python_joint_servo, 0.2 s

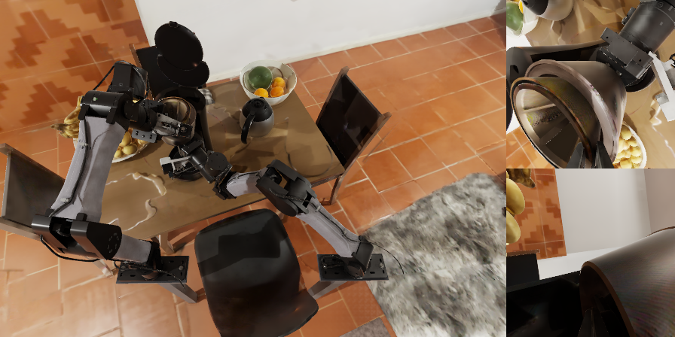R joints 59 148 100 70 12 -96, 383 247 191, 66 66 35, -25 -24 94, 0. L joints -8 80 97 -73 5 97, 324 253 297, 53 -15 -83, -80 25 -55, 11. Camera -186 19 885, 53 -2 -85, -1 -100 2
right.servo_j([1.027, 2.591, 1.750, 1.218, 0.211, -1.673])
right.gripper.move(0.000)
left.servo_j([-0.146, 1.395, 1.692, -1.273, 0.083, 1.696])
left.gripper.move(0.011)

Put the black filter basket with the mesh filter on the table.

left.servo_j([-0.142, 1.395, 1.693, -1.274, 0.089, 1.706])
left.gripper.move(0.000)
